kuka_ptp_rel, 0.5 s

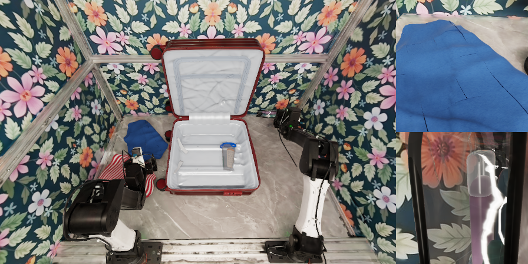R joints -11 140 103 15 -3 89, 668 -422 96, 92 -12 -38, -37 6 -93, 42. L joints 1 94 16 64 -8 0, 381 333 88, 95 16 -27, 15 -99 -4, 94. Camera -47 62 805, 63 0 -77, -1 -100 0

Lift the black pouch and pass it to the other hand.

R: PTP_REL {A1 -0.04, A2 -0.01, A3 0.13, A4 -0.19, A5 -0.17, A6 -0.01}
R: GRIP(15.4)
